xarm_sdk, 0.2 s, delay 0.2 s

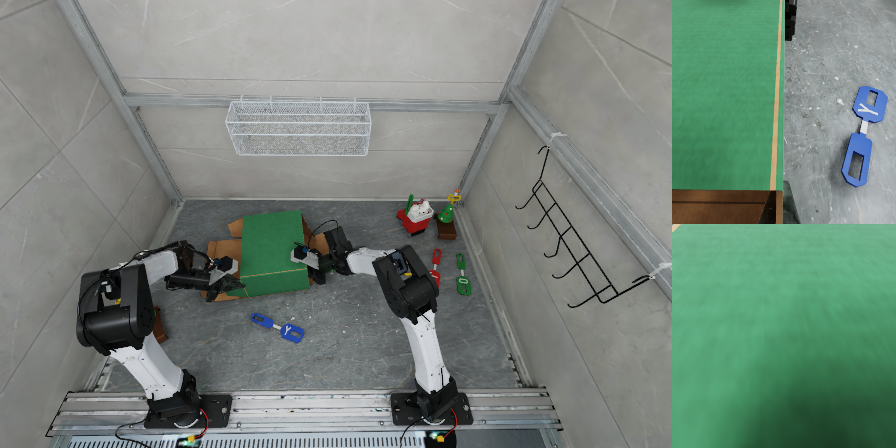R 373 61 43, -3 88 -48, 100 5 2, 0. L 308 219 83, 13 -85 -51, -99 -15 0, 2. Camera -124 -42 876, 65 -2 -76, -1 -100 2
right.set_servo_cartesian([372.8, 61.3, 42.7, 177.3, -61.6, 95.2])
right.set_gripper_position(0)
left.set_servo_cartesian([308.4, 218.8, 83.3, 179.8, -59.3, -81.4])
left.set_gripper_position(22)

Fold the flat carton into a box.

right.set_servo_cartesian([386.1, 2.9, 54.6, 178.8, -61.3, 93.3])
left.set_servo_cartesian([306.7, 217.6, 73.5, 176.4, -58.0, -79.1])
left.set_gripper_position(0)
